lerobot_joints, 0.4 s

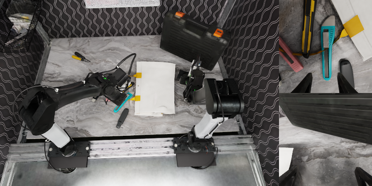R joints -2 96 23 48 5 12, 393 -329 66, 90 -10 -43, -18 -97 -16, 95. L joints -48 94 62 -44 -3 -10, 235 62 75, 20 -14 -97, -61 -80 -1, 45. Camera -163 -41 885, 47 -1 -88, -3 -100 -1
{"right_j1.pos": -2.3, "right_j2.pos": 96.1, "right_j3.pos": 23.1, "right_j4.pos": 47.8, "right_j5.pos": 4.5, "right_j6.pos": 11.7, "right_grip.pos": 100, "left_j1.pos": -47.6, "left_j2.pos": 93.9, "left_j3.pos": 62.2, "left_j4.pos": -43.9, "left_j5.pos": -3.4, "left_j6.pos": -9.5, "left_grip.pos": 47}

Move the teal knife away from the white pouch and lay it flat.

{"right_j1.pos": -2.3, "right_j2.pos": 96.1, "right_j3.pos": 23.1, "right_j4.pos": 47.8, "right_j5.pos": 4.5, "right_j6.pos": 11.7, "right_grip.pos": 100, "left_j1.pos": -47.3, "left_j2.pos": 95.1, "left_j3.pos": 63.4, "left_j4.pos": -43.8, "left_j5.pos": -2.3, "left_j6.pos": -9.1, "left_grip.pos": 48}
